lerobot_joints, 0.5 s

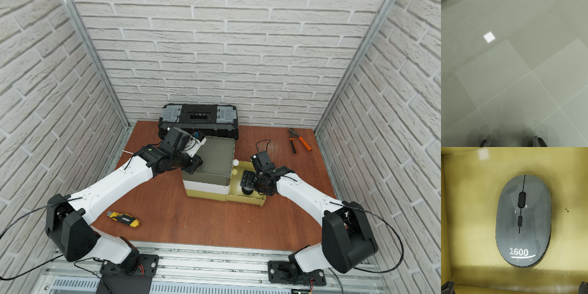R joints 28 84 56 -35 1 38, 308 -154 102, 39 18 -90, -15 -96 -25, 82. L joints -33 84 75 -40 2 2, 334 82 223, 53 -38 -75, -58 -81 0, 31. Camera -123 -25 859, 64 2 -77, 4 -100 1
{"right_j1.pos": 27.6, "right_j2.pos": 84.3, "right_j3.pos": 55.7, "right_j4.pos": -35.5, "right_j5.pos": 1.5, "right_j6.pos": 38.1, "right_grip.pos": 89, "left_j1.pos": -32.6, "left_j2.pos": 84.0, "left_j3.pos": 74.7, "left_j4.pos": -39.7, "left_j5.pos": 1.9, "left_j6.pos": 2.0, "left_grip.pos": 34}

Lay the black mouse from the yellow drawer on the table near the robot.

{"right_j1.pos": 26.3, "right_j2.pos": 98.8, "right_j3.pos": 64.7, "right_j4.pos": -37.7, "right_j5.pos": 2.8, "right_j6.pos": 37.7, "right_grip.pos": 92, "left_j1.pos": -32.6, "left_j2.pos": 84.9, "left_j3.pos": 73.8, "left_j4.pos": -42.1, "left_j5.pos": 1.7, "left_j6.pos": 2.2, "left_grip.pos": 33}
